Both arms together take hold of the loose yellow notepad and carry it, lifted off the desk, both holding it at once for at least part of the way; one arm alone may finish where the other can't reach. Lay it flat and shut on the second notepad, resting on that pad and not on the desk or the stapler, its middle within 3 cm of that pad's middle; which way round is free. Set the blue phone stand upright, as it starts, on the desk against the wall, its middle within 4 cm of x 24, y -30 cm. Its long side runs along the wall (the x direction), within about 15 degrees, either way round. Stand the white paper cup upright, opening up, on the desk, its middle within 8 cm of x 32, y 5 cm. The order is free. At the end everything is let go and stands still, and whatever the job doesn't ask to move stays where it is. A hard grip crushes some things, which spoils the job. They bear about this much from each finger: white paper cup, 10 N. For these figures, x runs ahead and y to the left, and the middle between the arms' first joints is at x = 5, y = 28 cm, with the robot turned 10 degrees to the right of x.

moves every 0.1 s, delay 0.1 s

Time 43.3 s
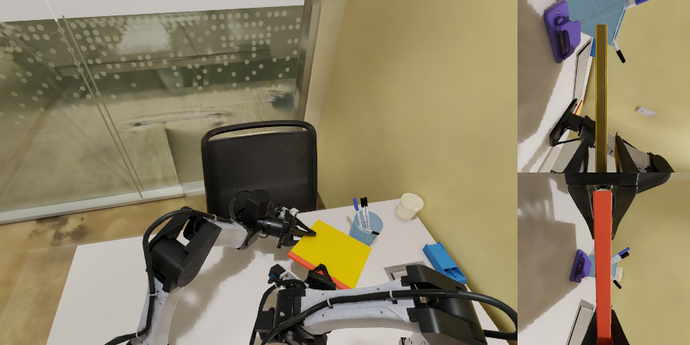C545 R540665328536536586523407529008 L541673354597513481519407530033

R494501501 L497501500501500500505
R494501501502499497493 L497501500
R494501501502498496493 L497501500
R494500501502498497493 L498501500
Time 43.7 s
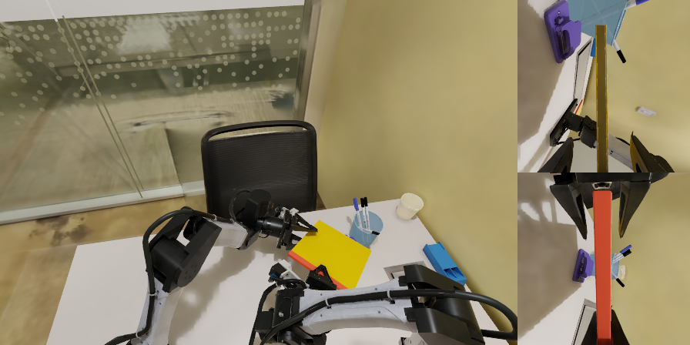C545 R541666327537536586525407528008 L541673354597513481519406530049

R495498501502498498493 L498501500
R496497501 L484499503500500500513
R497497501 L469497505500500500513
R498498501 L459494506500501500506
